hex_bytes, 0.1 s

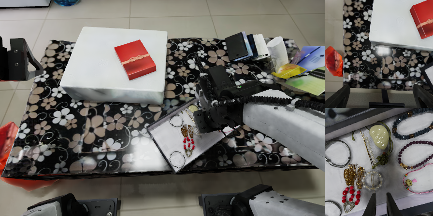R 150 503 200, -1 98 19, 96 -4 26, 15. L -288 252 209, -3 89 45, 100 -1 8, 94. Camera 566, 1 89 46, 100 -2 0

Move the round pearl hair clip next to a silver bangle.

7FC81C82E800800800D55800800800800800800000
